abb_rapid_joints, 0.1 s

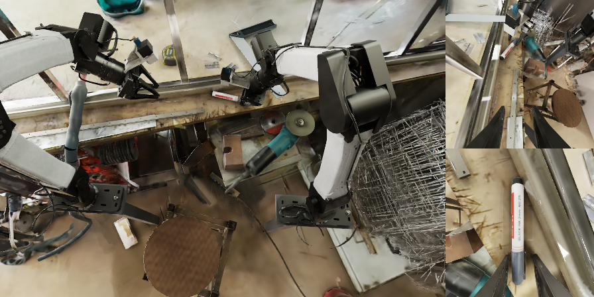R joints 23 114 71 -33 -17 -55, 356 -114 137, 11 37 -92, 98 -19 4, 39. L joints -9 94 62 -47 47 53, 292 147 250, 2 -74 -67, -93 -26 26, 43. Camera -101 -67 823, 37 2 -93, 6 -100 0
T_ROB_R: MoveAbsJ [22.9,113.6,71.1,-32.7,-17.2,-54.6], vmax, fine, tool0;
T_ROB_R: g_MoveTo 39.0;
T_ROB_L: MoveAbsJ [-9.5,93.6,62.4,-46.9,47.2,53.4], vmax, fine, tool0;
T_ROB_L: g_MoveTo 43.0;

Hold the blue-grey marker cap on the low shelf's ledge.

T_ROB_R: MoveAbsJ [23.0,113.8,70.0,-31.6,-17.2,-54.5], vmax, fine, tool0;
T_ROB_R: g_MoveTo 37.8;
T_ROB_L: g_MoveTo 42.2;
